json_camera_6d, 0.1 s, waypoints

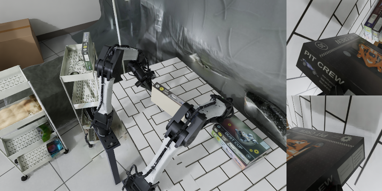R 229 107 1047, -54 7 84, 39 90 17, 0. L 49 -30 1155, 61 79 9, 66 -44 -61, 0. Camera 930, 0 -69 -72
{"right": {"position": [0.229, 0.107, 1.047], "rotation": [0.746, -0.422, 0.515, 0.392, 0.904, 0.172], "gripper": 0.000}, "left": {"position": [0.049, -0.030, 1.155], "rotation": [0.445, -0.431, 0.785, 0.658, -0.437, -0.613], "gripper": 0.000}}

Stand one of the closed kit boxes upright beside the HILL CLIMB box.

{"right": {"position": [0.204, 0.103, 1.043], "rotation": [0.725, -0.441, 0.529, 0.361, 0.897, 0.254], "gripper": 0.001}, "left": {"position": [0.044, -0.001, 1.148], "rotation": [0.444, -0.375, 0.814, 0.671, -0.463, -0.580], "gripper": 0.000}}
